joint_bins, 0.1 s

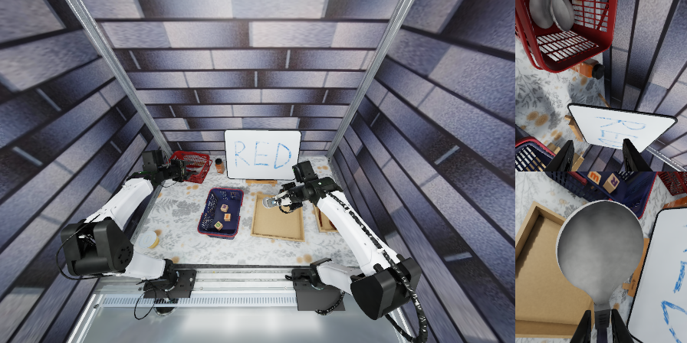R joints 18 74 70 -58 -21 -91, 271 -156 217, 29 46 -84, 85 28 45, 20. L joints 6 89 70 -21 30 -82, 447 270 226, 72 -41 -56, 60 -6 80, 47. Camera -50 -58 799, 63 0 -77, -1 -100 0

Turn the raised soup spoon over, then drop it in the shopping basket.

129 126 125 136 122 126 0 125 123 120 137 134 127 141
